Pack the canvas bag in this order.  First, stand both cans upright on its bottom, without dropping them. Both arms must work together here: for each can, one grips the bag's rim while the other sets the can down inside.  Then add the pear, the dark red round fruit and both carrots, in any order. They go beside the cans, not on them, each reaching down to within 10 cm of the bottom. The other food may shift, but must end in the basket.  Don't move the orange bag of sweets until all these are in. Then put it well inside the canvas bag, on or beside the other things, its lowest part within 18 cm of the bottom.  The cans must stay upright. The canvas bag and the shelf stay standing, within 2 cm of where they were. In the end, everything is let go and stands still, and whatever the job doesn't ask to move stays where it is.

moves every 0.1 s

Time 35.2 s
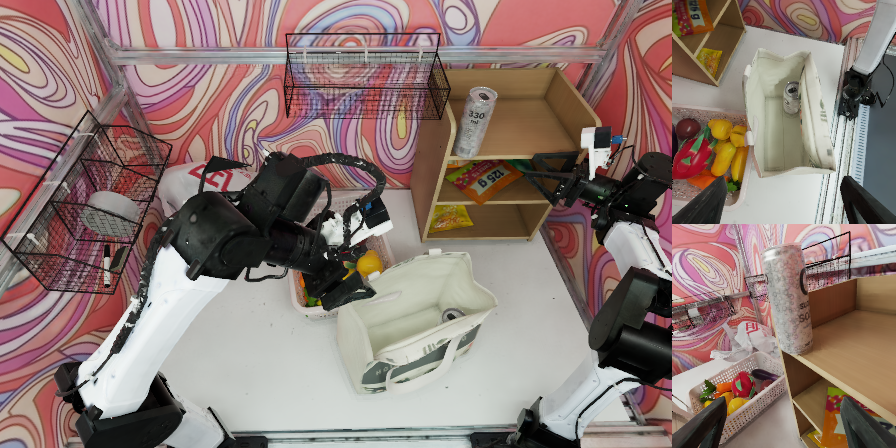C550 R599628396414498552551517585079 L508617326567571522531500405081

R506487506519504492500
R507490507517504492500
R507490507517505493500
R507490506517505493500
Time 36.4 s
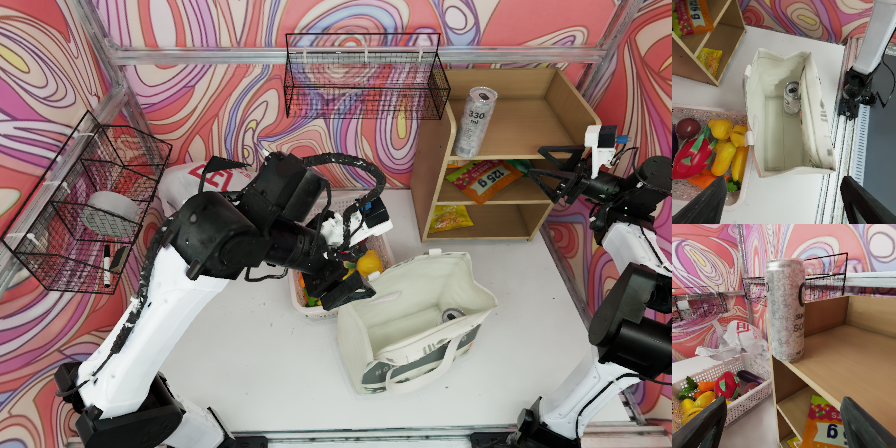C550 R601626397416495554554503584079 L508617326567571522531500405081

R499497499503500498500
R499497500
R500498500
R500498500
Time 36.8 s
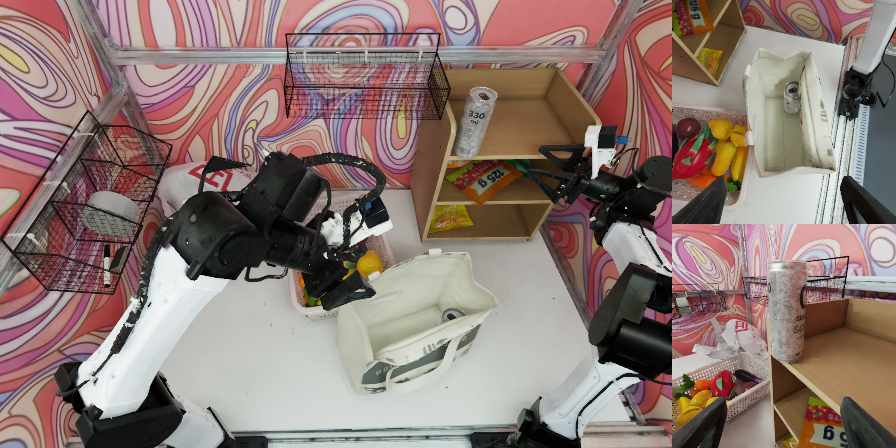C550 R601625397416495554554500584079 L508617326567571522531500405081

hold
hold
hold
hold
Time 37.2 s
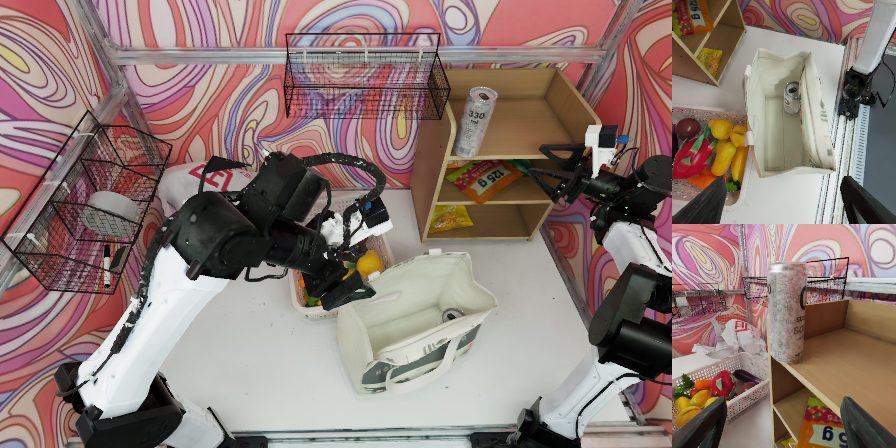C550 R601625397416495554554500584079 L508617326567571522531500405081

R491499506
R482498511
R475498517
R469499520
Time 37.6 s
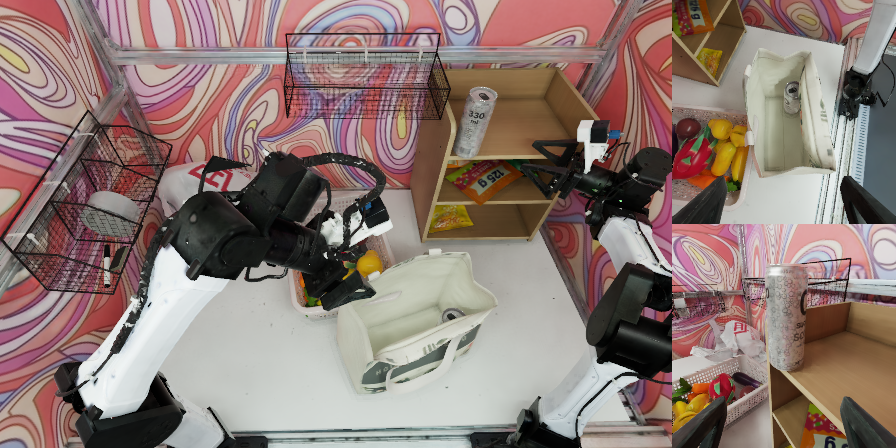C550 R596624400416495553553500585079 L508617326567571522531500405081

R470501521
R473503522
R474505524
R474505524
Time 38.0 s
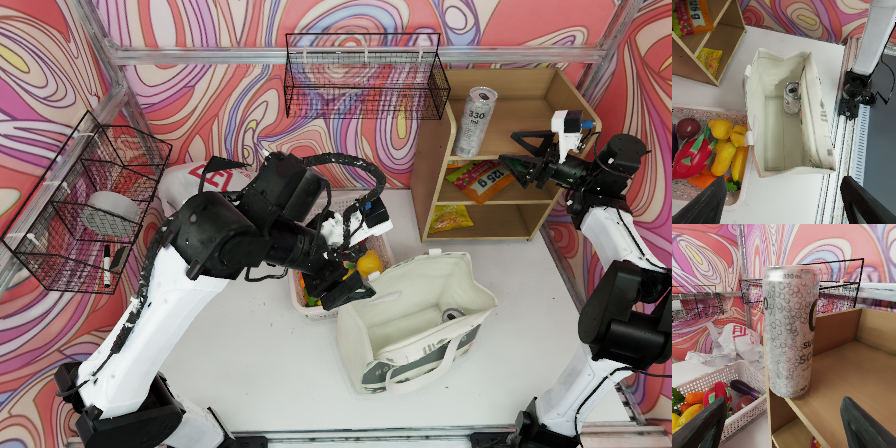C550 R586623406415495553553500585079 L508617326567571522531500405081

R473504523
R473502522
R476502520
R479502518
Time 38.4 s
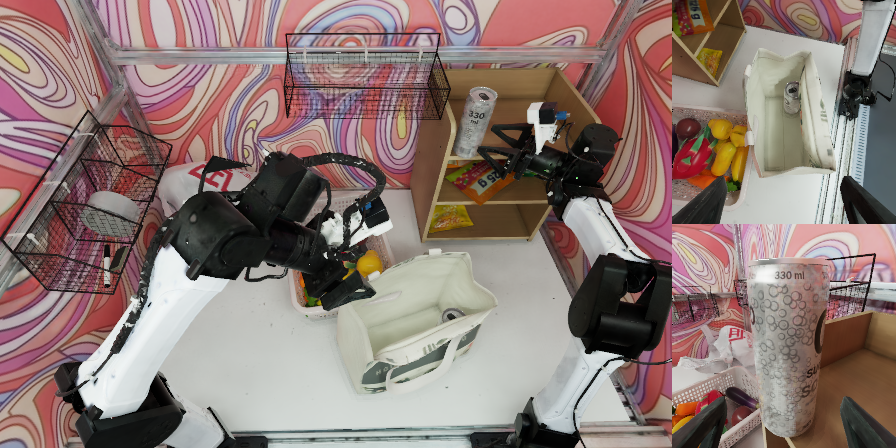C550 R578623412416496553554501584079 L508617326567571522531500405081

R481502516
R481502515
R480501514
R480501513
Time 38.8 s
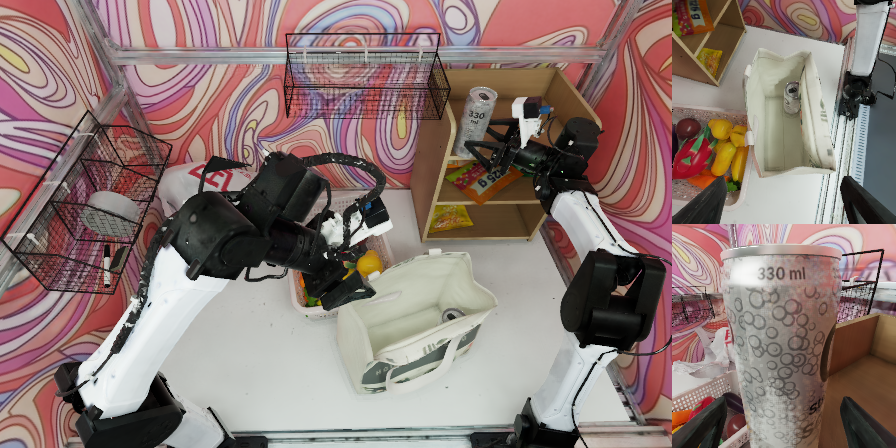C550 R572623417416496554554501584079 L508617326567571522531500405081

R486502509
R492502505
R497502502500500501460
R498501501501499501460
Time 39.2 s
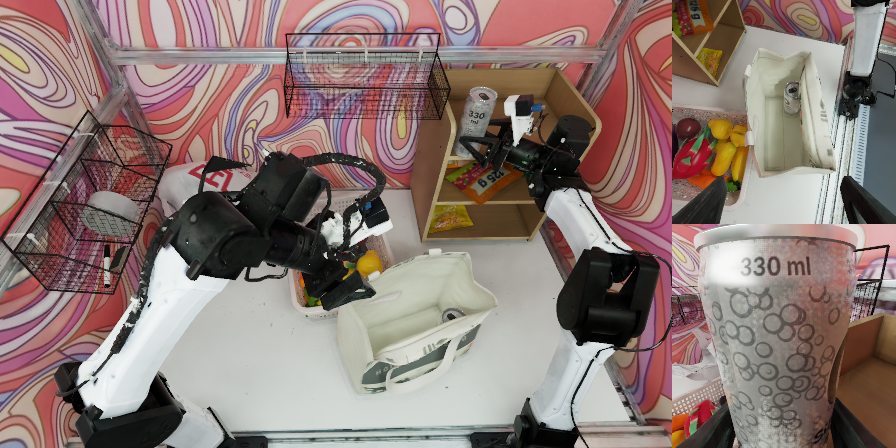C550 R570623418416496555555502584059 L508617326567571522531500405081

R497501501501499501475
R497501501501499500479
R497501501501499500479
R497501500501499500479
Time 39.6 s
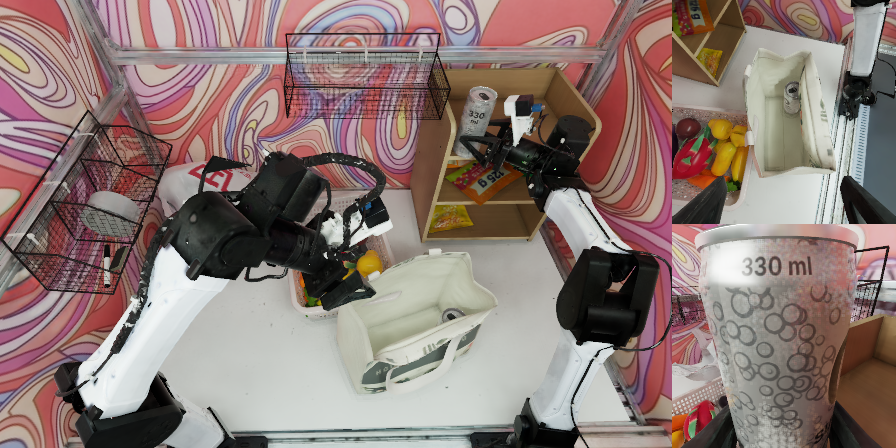C550 R570623419416496555555501584057 L508617326567571522531500405081

R498501500
R498501500
R498501499
hold
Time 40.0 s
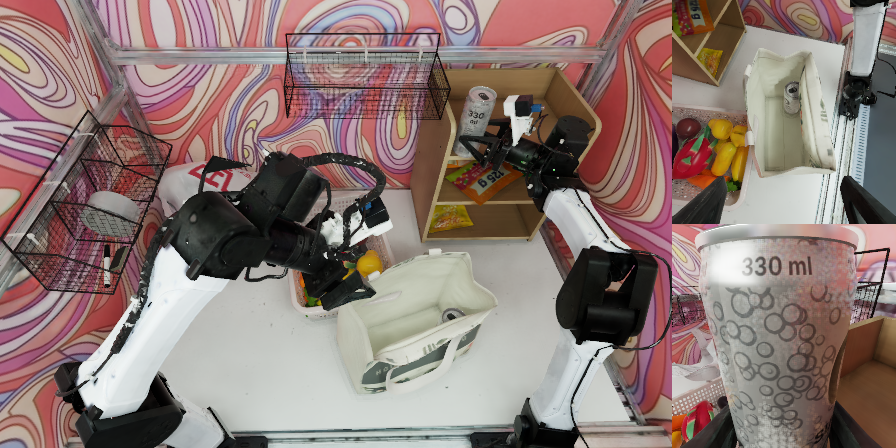C550 R570623419416495555555500584057 L508617326567571522531500405081

hold
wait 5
R505492496
R511483493
R516475490
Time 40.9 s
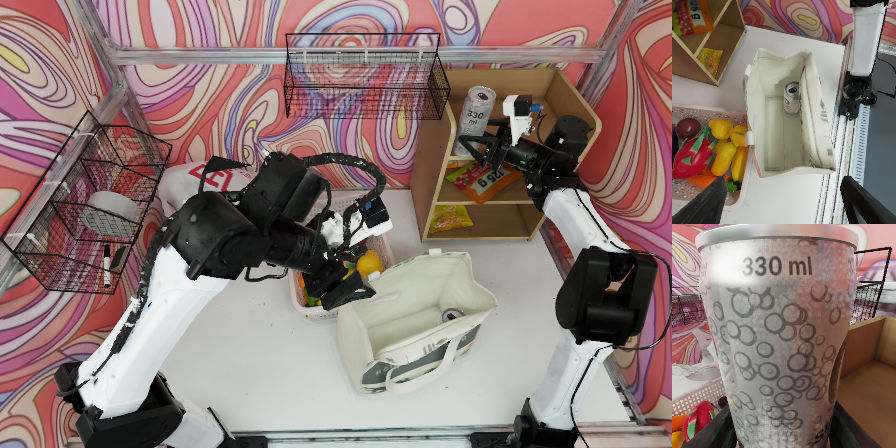C550 R569623419416496554554501584057 L508617326567571522531500405081

R519468486
R517468487
R514469488504501500490
R508469489506501499490
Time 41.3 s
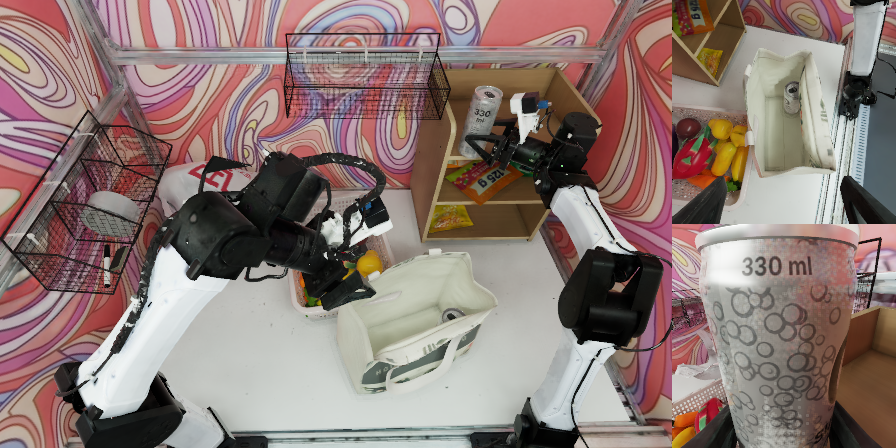C550 R573623418416498554554507584057 L508617326567571522531500405081

R505469489507500499490
R505469489507500499490
R505469489508500499490
R505470489509501498490
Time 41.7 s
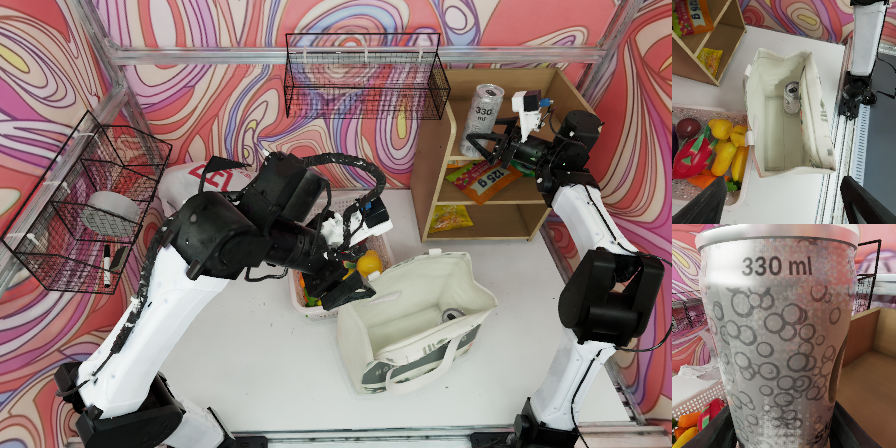C550 R573621418416498554553508584057 L508617326567571522531500405081

R504474490508501498490
R502478491507501499490
R499482492506500499490
R498487495505500499490
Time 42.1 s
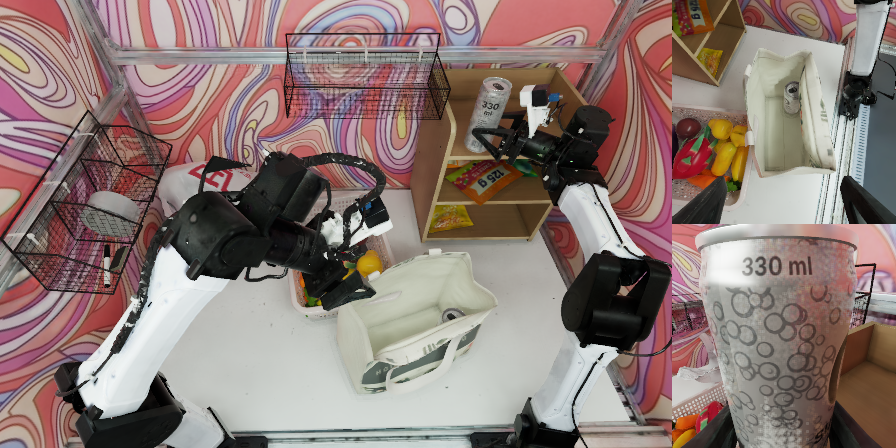C550 R574616416416496554554503584057 L508617326567571522531500405081

R499494498503500499490
hold
R500504503
R500504503
R500504502
R500504502
R500504502
R500504502
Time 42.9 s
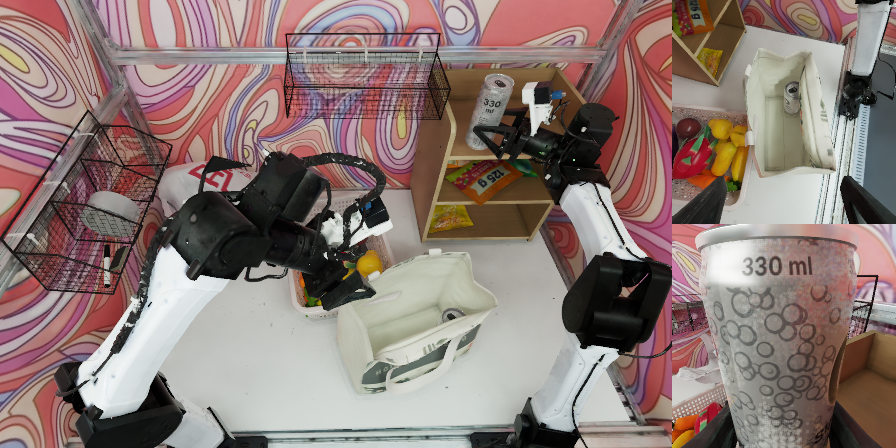C550 R574614415416495553553501585057 L508617326567571522531500405081

R500504502
R500504502
R500504502
R500504502
R500504502
R501504502
R503502486
R504500471
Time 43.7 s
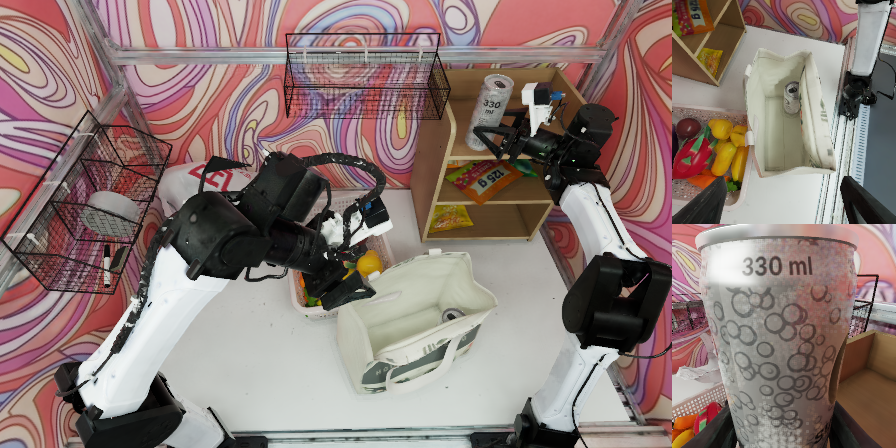C550 R574616414416496554554502584057 L508617326567571522531500405081

R495501447
R487493428502499499490
R469488421505498499490
R457487424507497499490
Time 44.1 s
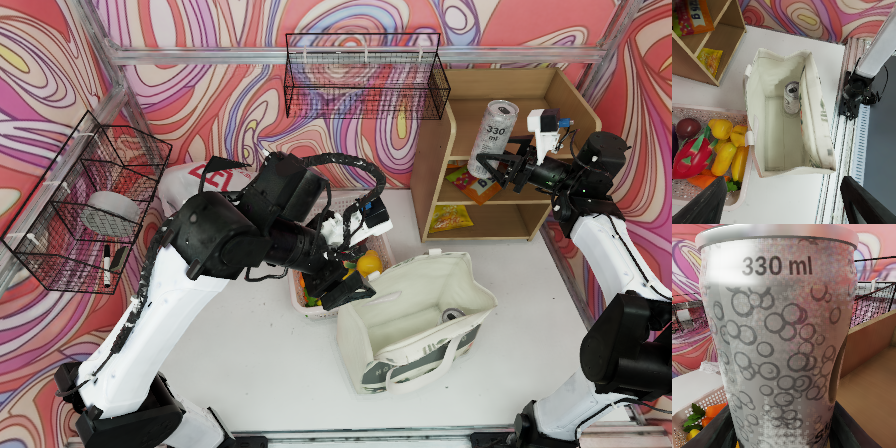C550 R570617393416497554554505584057 L508617326567571522531500405081

R446494434506497499490
R442504443503497500490
R446511450500499500490
R449514453499500500490
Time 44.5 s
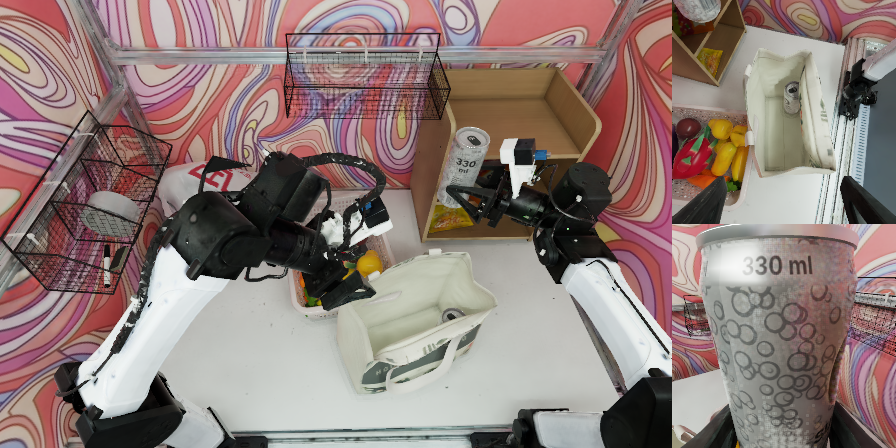C550 R549615371411495545546499589057 L508617326567571522531500405081

R452516453498499499490
R454518451498498498490
R459527449497496497490
R463535449497494495490
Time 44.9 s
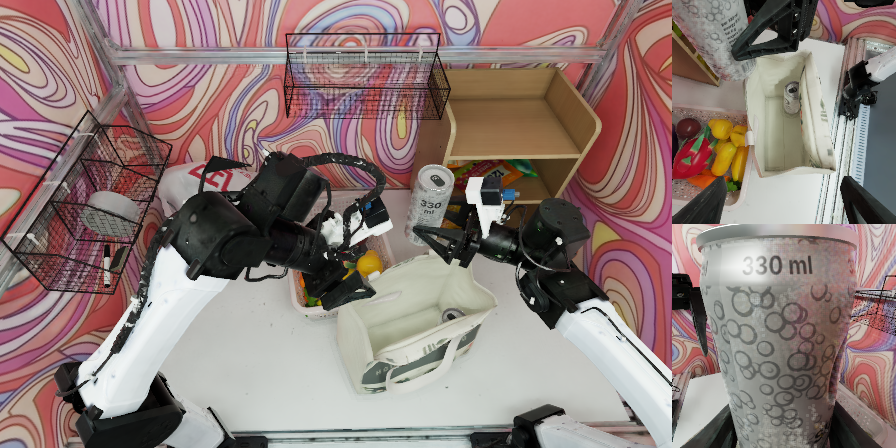C550 R532618350407495536537498593057 L508617326567571522531500405081

R469546454498492494490
R472553459498490494490
R479551472499492494490
R483542481500494496490
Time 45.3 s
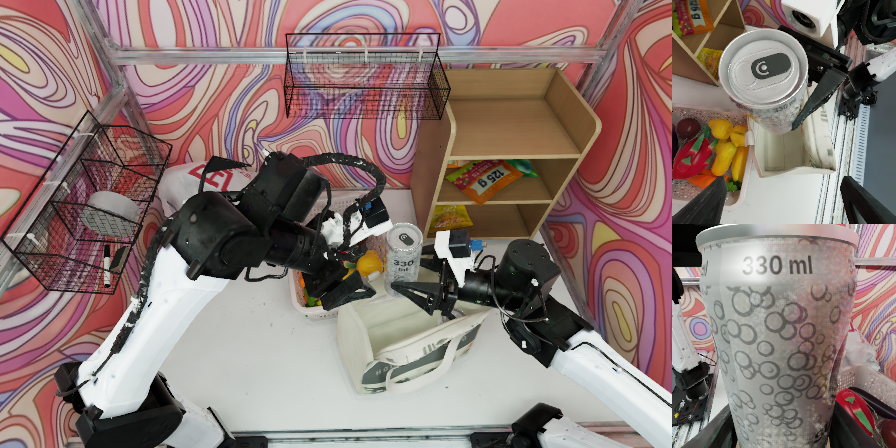C550 R523634335403504524524500597057 L508617326567571522531500405081

R491520492503497499490
R496505497505499501490
R499495500506500503490
R499495500505500503490
